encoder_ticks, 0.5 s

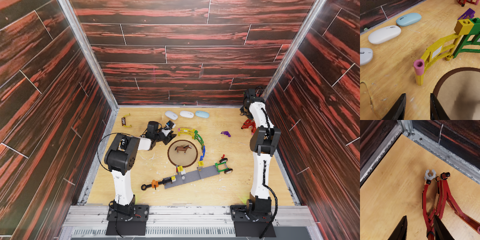R joints -5 144 138 -61 21 44, 565 -421 113, 33 -39 -86, -80 -59 -4, 37. L joints -15 114 55 23 33 22, 439 97 66, 51 -70 -50, -81 -59 0, 30. Camera -114 51 911, 62 0 -78, 0 -100 0
1988,3685,3620,1357,2285,2550,37,1882,3346,2679,2309,2422,2298,30

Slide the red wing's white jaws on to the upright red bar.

1986,3697,3615,1355,2291,2555,38,1882,3346,2679,2309,2422,2297,31
